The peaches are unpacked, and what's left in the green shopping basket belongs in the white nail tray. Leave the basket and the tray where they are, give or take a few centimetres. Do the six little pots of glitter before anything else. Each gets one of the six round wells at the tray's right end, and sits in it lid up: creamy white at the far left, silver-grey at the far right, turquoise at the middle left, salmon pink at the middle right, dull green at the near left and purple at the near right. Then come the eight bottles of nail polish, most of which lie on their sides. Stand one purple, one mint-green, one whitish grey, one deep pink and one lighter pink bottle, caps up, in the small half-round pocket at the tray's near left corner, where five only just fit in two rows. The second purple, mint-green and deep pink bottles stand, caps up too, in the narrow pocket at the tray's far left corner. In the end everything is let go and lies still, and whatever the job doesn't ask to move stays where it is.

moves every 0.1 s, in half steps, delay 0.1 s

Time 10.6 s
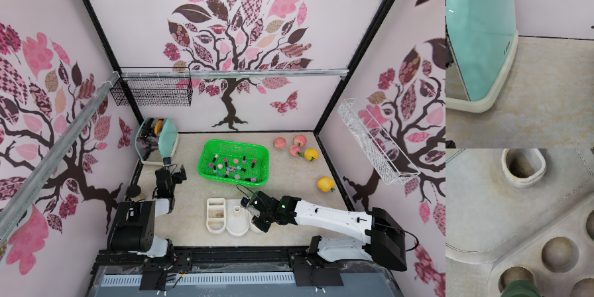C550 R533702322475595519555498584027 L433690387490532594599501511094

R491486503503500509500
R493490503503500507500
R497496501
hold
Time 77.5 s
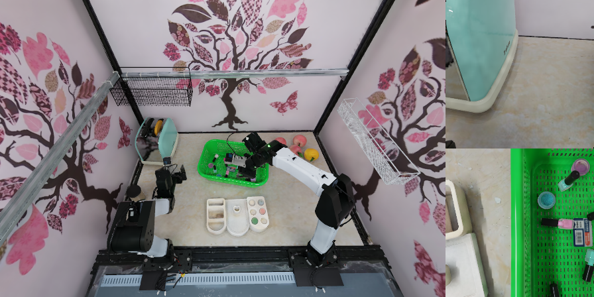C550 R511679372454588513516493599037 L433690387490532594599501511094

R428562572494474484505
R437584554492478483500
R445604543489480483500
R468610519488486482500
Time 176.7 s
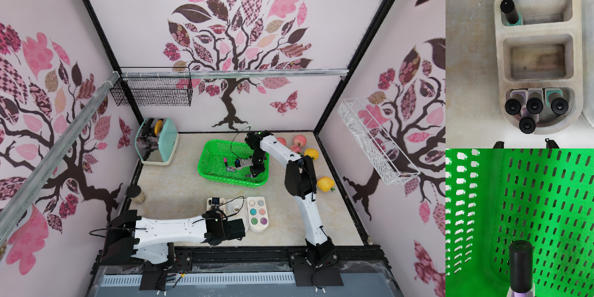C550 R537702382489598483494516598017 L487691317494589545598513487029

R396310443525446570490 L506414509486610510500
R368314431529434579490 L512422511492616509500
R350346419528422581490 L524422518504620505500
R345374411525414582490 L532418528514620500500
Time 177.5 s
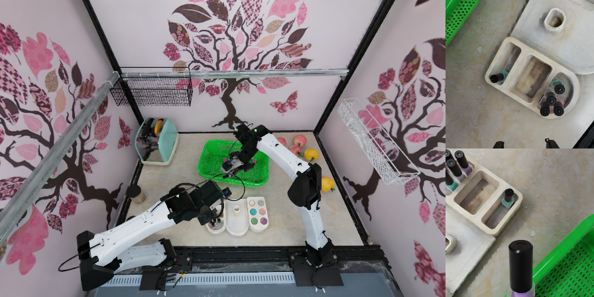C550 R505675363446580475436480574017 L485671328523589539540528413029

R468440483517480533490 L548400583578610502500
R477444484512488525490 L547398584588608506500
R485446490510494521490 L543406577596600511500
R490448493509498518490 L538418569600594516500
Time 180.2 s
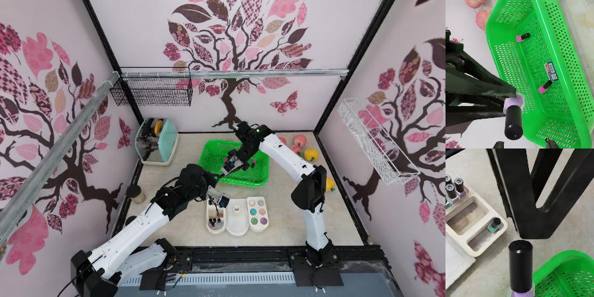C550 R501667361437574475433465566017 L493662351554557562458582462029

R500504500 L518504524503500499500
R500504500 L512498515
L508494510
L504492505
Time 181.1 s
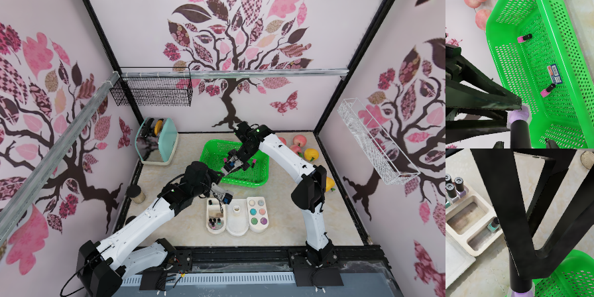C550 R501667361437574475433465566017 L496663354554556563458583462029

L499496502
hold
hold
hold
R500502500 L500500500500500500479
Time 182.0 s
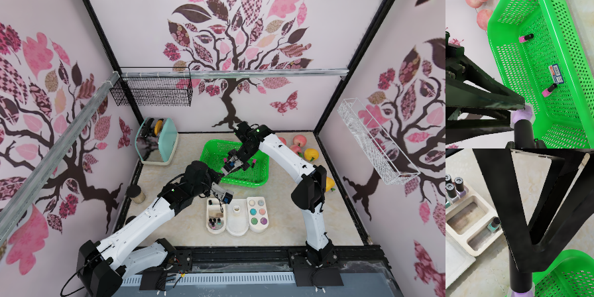C550 R501667361437574475433465566017 L496662354554556563458583463014

R499500502500500500515 L500500500500500500494
R501500498500498500511 L499504497497500501490
R503496492499496502500 L499506494
R518480505500504500500 L484508484486492496490
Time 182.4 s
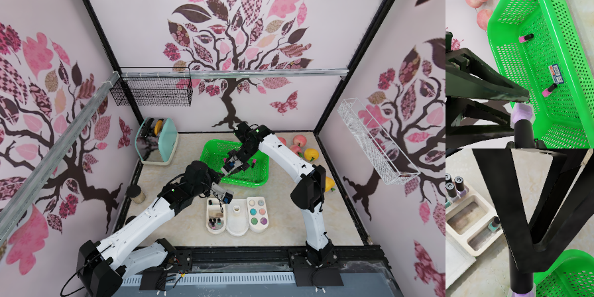C550 R501667361438574475433466566031 L496662354554556563458583463014

R535468516499514497500 L471508476478482490490
R564452552499544487500 L473522465457466478490
R589442586497572479500 L478536461441454470490
R586468616490602472500 L499568458421444471490
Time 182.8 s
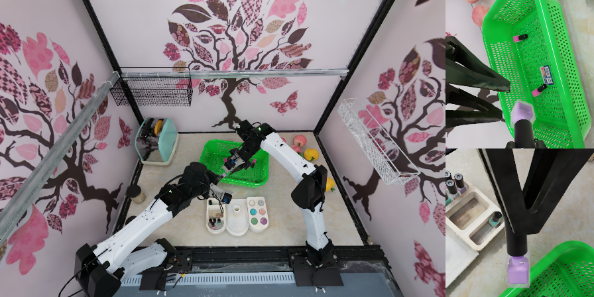C550 R506665367439577482441470575031 L493663351552560561470580448014

R570500626481620468500 L516594455407438474490
R536542625476630472500 L514608461399432485490
R510564636478636476500 L500610471397426496490
R487592641480640484500 L478596478406428507490
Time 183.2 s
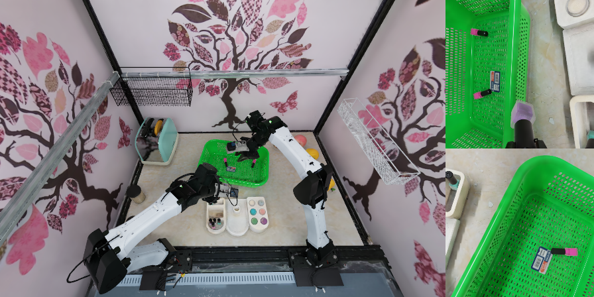C550 R515668384450586507489486598031 L497677348542579544496550413014

R474604639485642490500 L466590479413434514490
R464598623493644500500 L451580477430446518490
R459582612501648506500 L447574472442460519490
R461558594510644514505 L450562467456474516490
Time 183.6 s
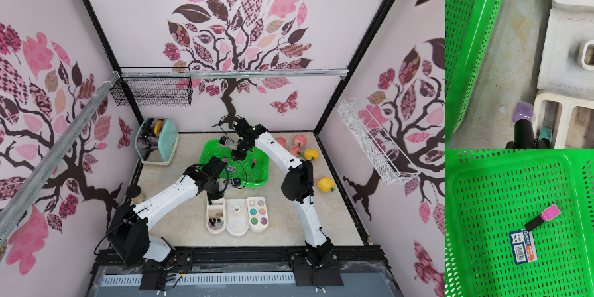C550 R510690399470593523551495586031 L493689349526593524520519404014

R465546578515642520505 L458552469464482514490
R472530556519624522500 L470534473474490509490
R477524542519606522500 L479522474481494507490
R486526529515578517500 L485514476485496504490
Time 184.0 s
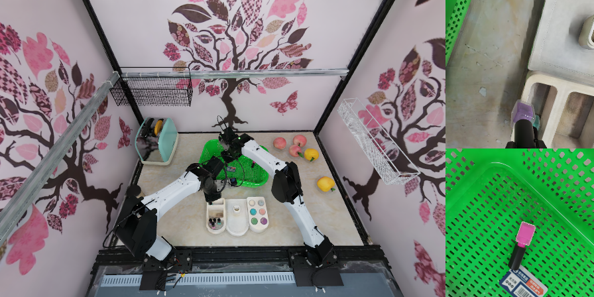C550 R503698404484590540590496543035 L490693348521596517526511404014

R494532520511556512500 L487512477487496506490
R501522517510536507500 L487512477487496506490
R504508519511524505500 L487512477487498506490
R501496520511514505500 L489512481488498504490
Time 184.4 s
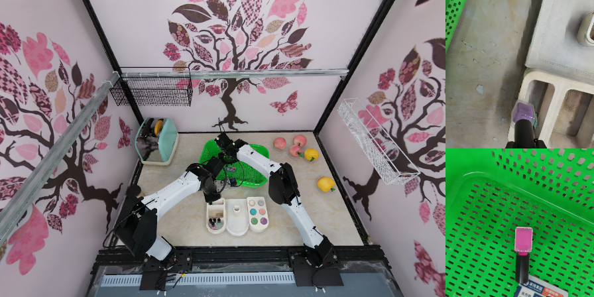C550 R502703405490590543597499524035 L489694347520597515527509404014

R499494519511510502500 L493510486492498502490
R499490516511508502500 L496506492
R498488518511506502500 L496504495
R497490515509504501500 L497504498
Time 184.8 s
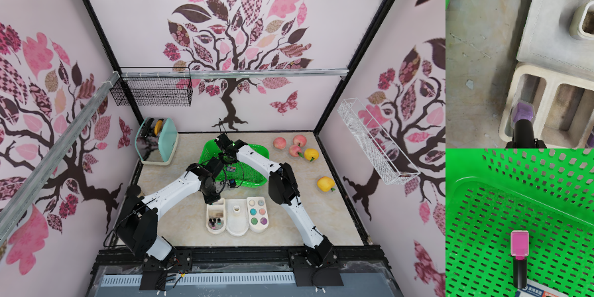C550 R502704406491589546598499521035 L488694345519598512527506404014

R499492509506502502500 L497504498
R499496504 L498504499
L498504499
R499494497
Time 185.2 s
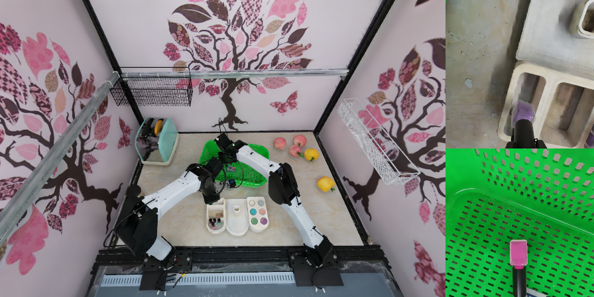C550 R502704407491587548598499520035 L488695345519598511528506404014

R498492499
R499492497
R501492498
R501492498
R500492500
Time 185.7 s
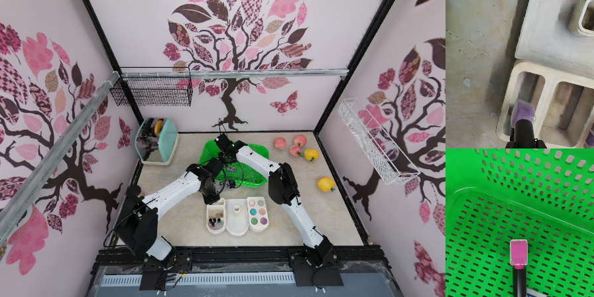C550 R502704407492588548598499520035 L488695345518598511528506404014

R500490500
R500490500
R500502507498500499500 L502506504
R501514513497502498500 L506514506499500502490
R491520535500502500500 L504522505495500504490
R484540552503504502500 L504526505494500506490
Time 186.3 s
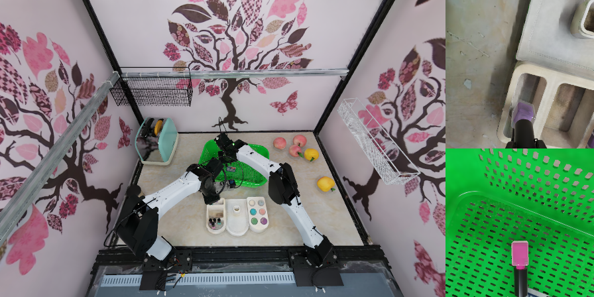C550 R500700409489586550598501520035 L488697345518598510528505404014

R495576543 L502524504495500504490
R507600522490502493500 L504518505496500502490
R515594510489502491500 L504516505
R516582508492502494500 L503518502495500504490
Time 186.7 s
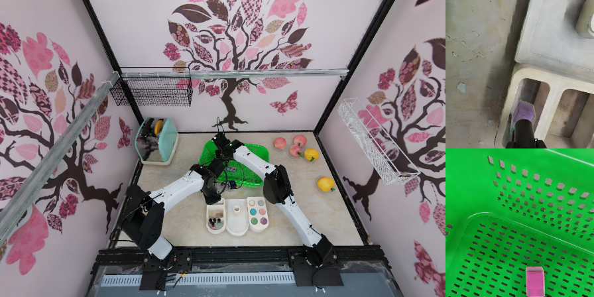C550 R497708412490586550598500520035 L488700346516598508528503404014

R515562510495502497500 L502520501495500504490
R515550510495502497500 L502520501495500504490
R512532511 L502518501495500504490
R511526512 L502518501
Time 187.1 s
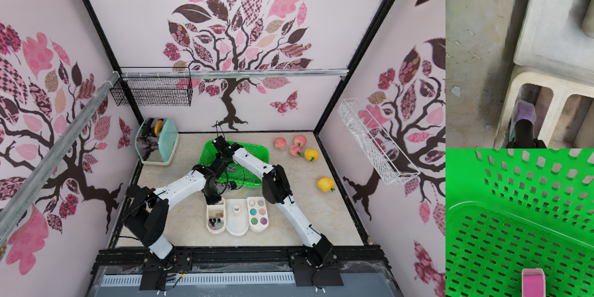C550 R498712412491587549598499520035 L489703346514599506528501404014

R511526512 L500520500494500506490
R512528511 L497520498494500506490
R511528509 L493514496496500507490
R507524504 L491506496497500508490
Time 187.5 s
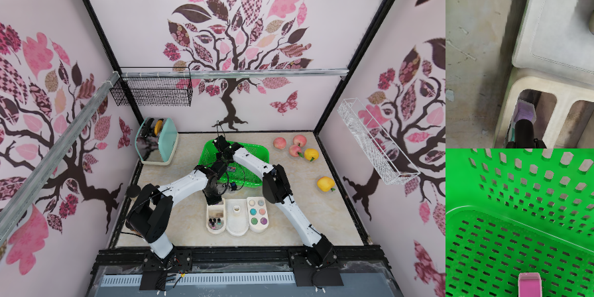C550 R499713413491587549598499519035 L488706346512599503528499404014

R500516500 L491500496498500506490
R496502499 L490500493498500506490
R493492500 L493496496
R493492500 L494494498501500503490
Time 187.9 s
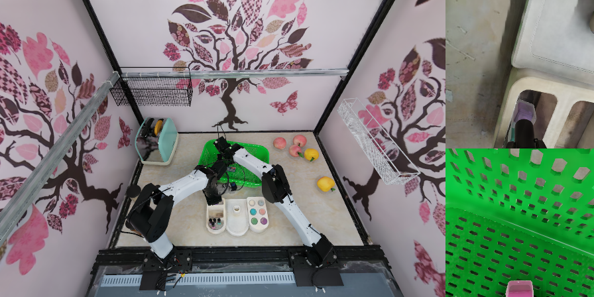C550 R500716414492587548598499518035 L488706346512599503528499404014

R496496499 L494494498
R498502496 L496494499
R501504496 L495494497
R501504496 L495494497
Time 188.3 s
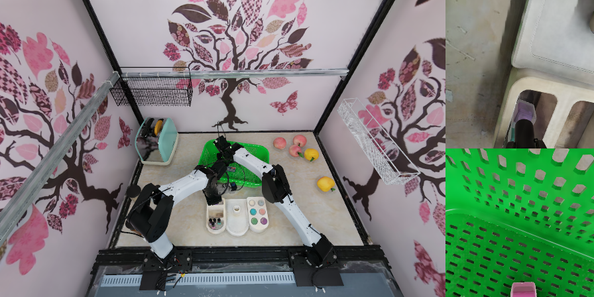C550 R500715414491587549598500518035 L488706346512599503528499404014

R502504497 L493494496
R502504497 L494494498
R504504498 L496494499
R502504497 L497494501
R502504497 L499494502
R502504497 L501494503
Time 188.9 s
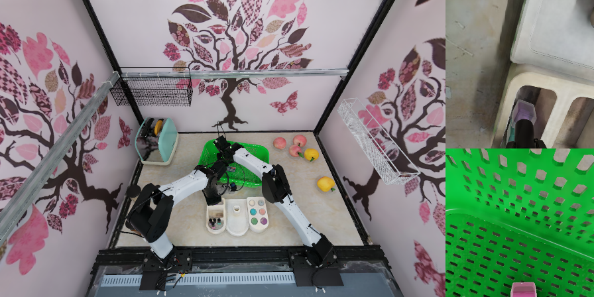C550 R500715414491587549598500519035 L487706345511599503528499404014

R504504498 L503494502
L503496502
L503498502
R499496502 L503498502
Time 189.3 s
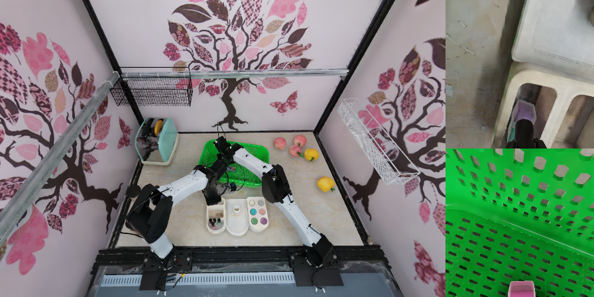C550 R500716414492588548598499519035 L487705345511599503528500404014

R499496502 L503498502
R499496502 L503498502
R499496502 L503498502
R499496502 L503498502
R497496501
R497496501
R499496502
R499496502
R499498502500500500474 L500500500500500500517
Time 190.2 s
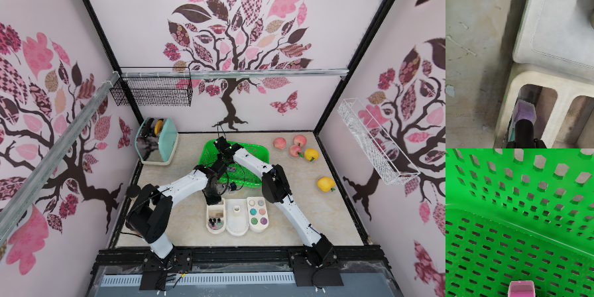C550 R500716414492588548598499519035 L488705346511599503528500404014

R500498500500500500474 L500500500500500500517
R501500498500500500487 L497500498499502502513
R502504497498500499494 L495502497499504502500
R503484495500500500494 L499484502507518500500
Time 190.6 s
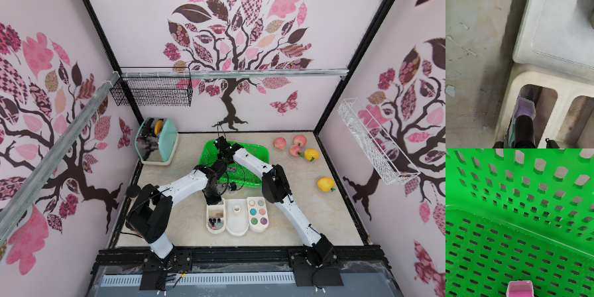C550 R500716414492587548598499519017 L488705346511599504528500404029

R503462495502502501493 L502466504514532500500
R501422491502504508490 L503442502531556497500
R498382489503508517490 L503428499545574494500
R498334470500516532490 L492412490557588495500
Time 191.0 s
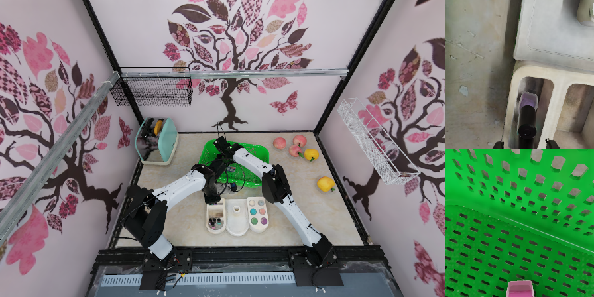C550 R500714412492589546598499518017 L488696346516598514509512401029

R500298450496524545490 L483408486563594499500
R516296412482538553490 L483386501570590506500
R527322381463548555490 L490366515577584511500
R534378349442558550490 L512356532585578514500
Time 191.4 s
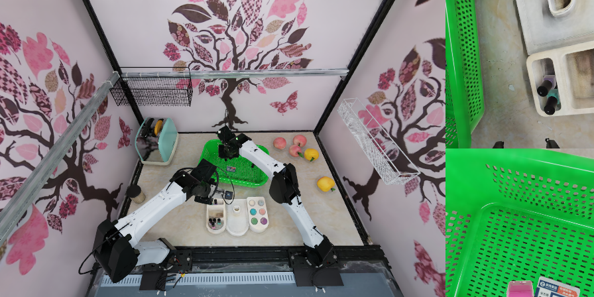C550 R501685403478587544597522505017 L485677345530588537470546417029

R531424331427564548490 L534346542592574511500
R515462330417568538490 L546398546580562510500
R498472337416568533490 L550450548568548510500
R478474365428560524490 L541502547545532511500
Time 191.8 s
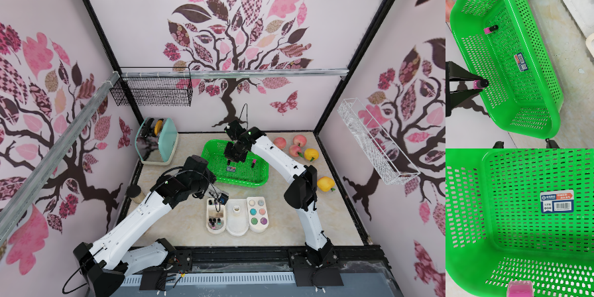C550 R505675383470593522587536465017 L489658349544569557447571454029

R471474382439550519490 L532532543527520511500
R480468412458538513490 L523522534518510505500
R491468434472528510490 L518514527512506501500
R502472458482518505490 L514508519508504498500
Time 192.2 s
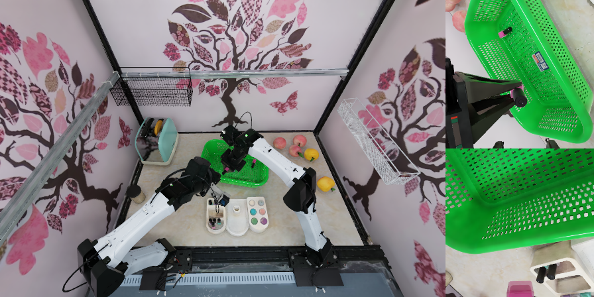C550 R500675369467594504575529440017 L492661353545566560440573466029

R506472470491512503490 L512506515506502499500
R507474476496506502490 L511510512
R506472480 L511512509
R506472480 L508512510
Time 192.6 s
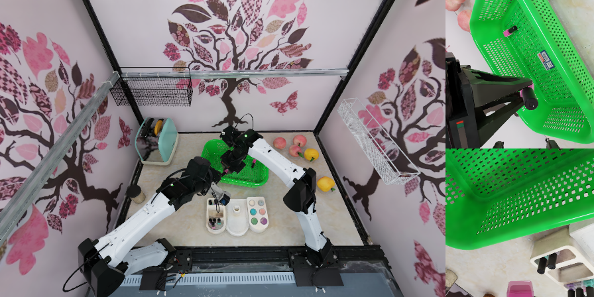C550 R500675368467594503573527437017 L493661354546565561441573467029

R506472480 L506508506
R505476482 L502502504
R503488488
R502502494
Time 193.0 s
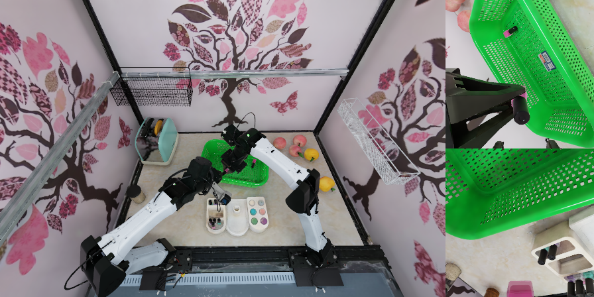C550 R500670366465593504572530437017 L494662355546564561440574468029

R501512498
R502512501
R499510502
R498506503
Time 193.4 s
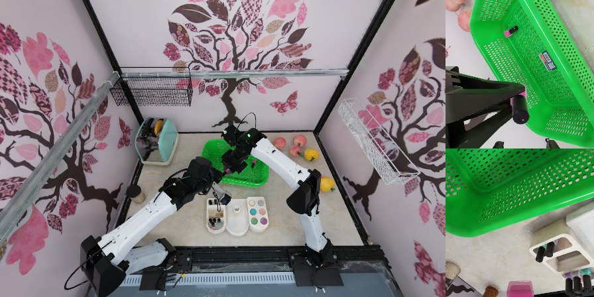C550 R501671366465594503572529437017 L494662355546564561440574468029

R498504503
R498504503
R498504503
R498504503
R498504503
R498504503 L506502509506498499500
R498504503 L511500519512494496500
R498504503 L518512527512494496500
R498504503 L529516529512498496500
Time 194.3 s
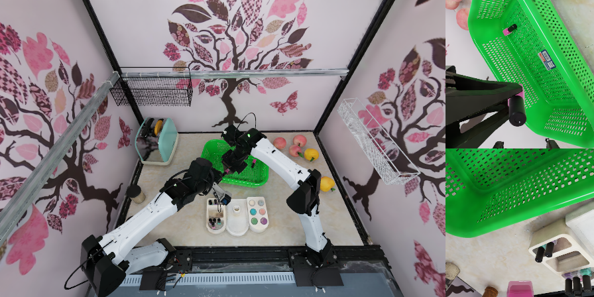C550 R501671366466594503572528437017 L494664356545563563440574469029

R498502503 L527516528508498496500
L523512527505498496500
L515498520506498494500
L510492514506498494500
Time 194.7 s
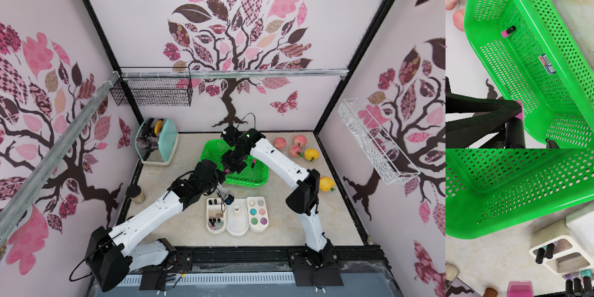C550 R500671366466594503572528437017 L497668359545563563440574470029

L506488509506498494500
L504490508
L504492505
L502492504
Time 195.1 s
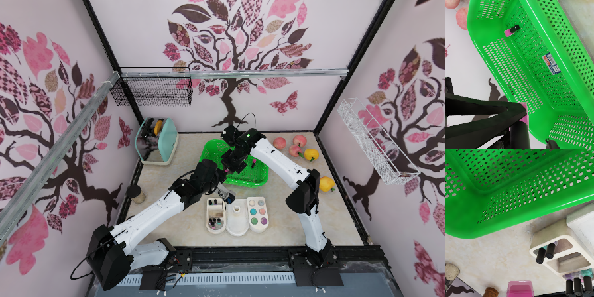C550 R500671366466594503572528437017 L498668359546561565441575471029

L502494504
L502494501
hold
hold
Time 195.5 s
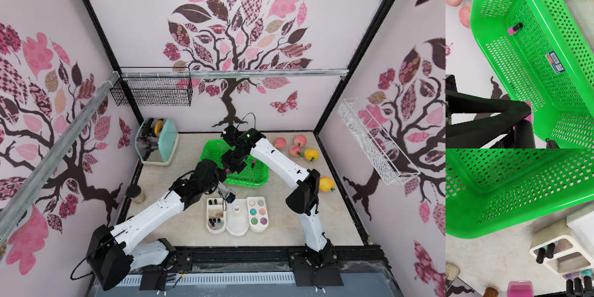C550 R500671366466594503572528437017 L498667360546560565442576471029

hold
L500500500500500500478
L500500500500500500478
L500498500500500500490
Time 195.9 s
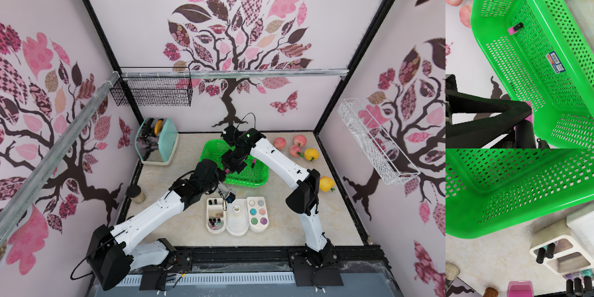C550 R500671366466594503572528437017 L498667360546560565442576471014

L500498500500500500494
R500500500500500500515 L500498500500500500494
R500500500500500500515 L500498500500500500494
R504502498498500499512 L499502497497500501490
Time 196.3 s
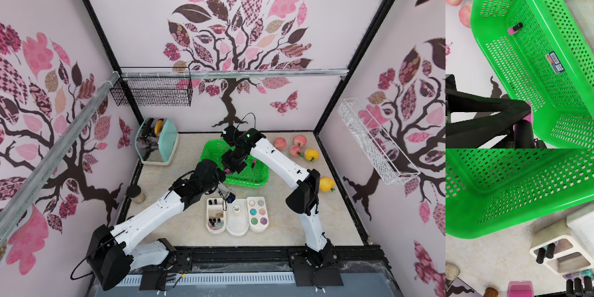C550 R500671366466594503572528437030 L498667360546560565442576471014

R507502493498498496500 L497506493494500501490
R511490505505494496500 L487512479483492496490
R517476518512492496500 L475516466474486492490
R534488554522488493500 L471514457453470483490
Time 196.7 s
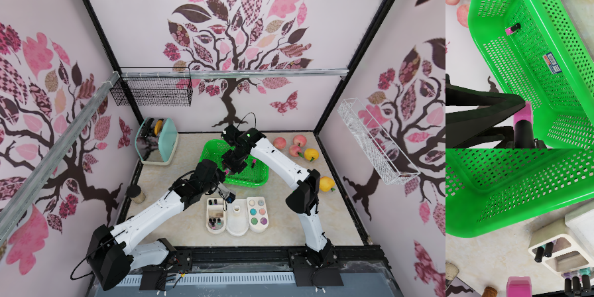C550 R500669366465594504573530438031 L497668358544563564444575465014

R554510584529488486500 L473510453440456474490
R583546616531488475500 L498524448424446473490
R601566640537490470500 L522542442414438474490
R615580644538488461500 L534578439406438485490
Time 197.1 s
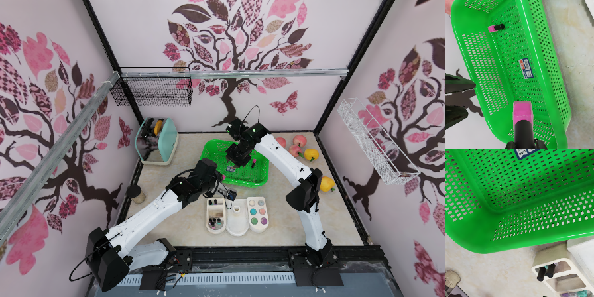C550 R510671379470594515577533445031 L497669353540574554465567434014

R622586642540488455500 L528598437403438498490
R626580635543486447500 L500598454411440510490
R632578627543488440500 L476590467422444520490
R611572601542488437505 L461574476438456521490
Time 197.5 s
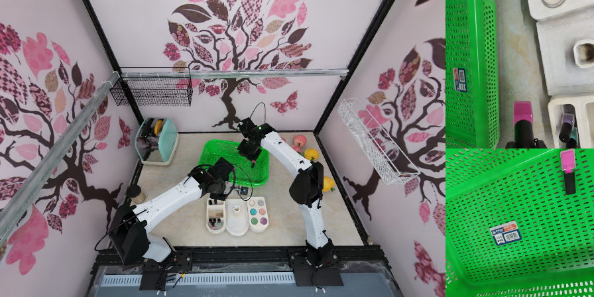C550 R529684397491595529585522453031 L501684347525593528487532406014

R587570578540488437505 L453562480451466520490
R551570546530486448500 L456548480463478516490
R525562527524486461500 L463540480472486513490
R509550516518490473500 L475524483480494508490
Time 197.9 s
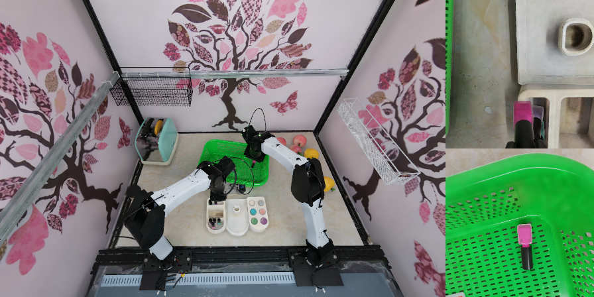C550 R540697404514591540591504460035 L495693347514598514499514401014

R503542509511492483500 L482516483484496506490
R504524512509496489500 L485514483485498504490
R508514513507498493500 L487514484487500506490
R509512508506500492500 L487514484487500506490
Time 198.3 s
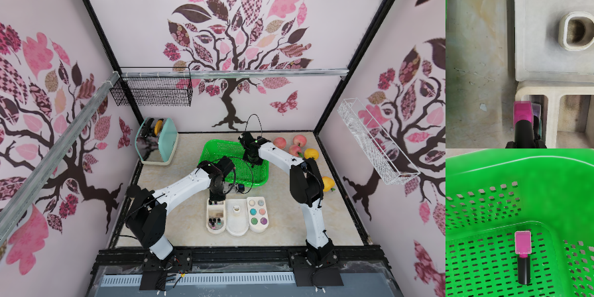C550 R539701404516589543593502463035 L495693347514598513501513401014

R509514504503500492500 L487514484487500506490
R511514502503500492500 L487510487489500505490
R509516501503500492500 L492504490493500503490
R509514501502500494500 L497500493
